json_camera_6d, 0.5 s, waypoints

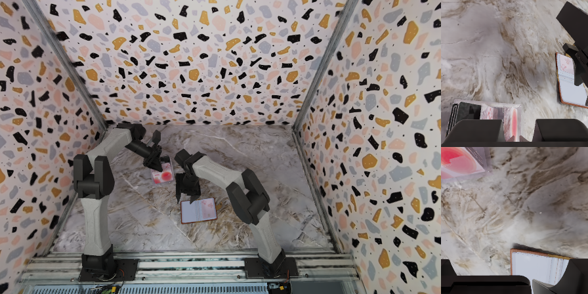R -156 237 856, -37 65 67, 92 13 37, 52. L -286 108 934, 71 53 47, 26 43 -87, 6. Camera 870, 2 -64 -77
{"right": {"position": [-0.156, 0.237, 0.856], "rotation": [-0.153, -0.752, 0.641, 0.918, 0.132, 0.374], "gripper": 0.052}, "left": {"position": [-0.286, 0.108, 0.934], "rotation": [0.658, -0.735, -0.166, 0.256, 0.425, -0.868], "gripper": 0.006}}

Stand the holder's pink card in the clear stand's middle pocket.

{"right": {"position": [-0.098, 0.226, 0.857], "rotation": [-0.169, -0.752, 0.637, 0.972, -0.019, 0.236], "gripper": 0.031}, "left": {"position": [-0.278, 0.105, 0.880], "rotation": [0.557, -0.828, -0.063, 0.363, 0.311, -0.878], "gripper": 0.006}}
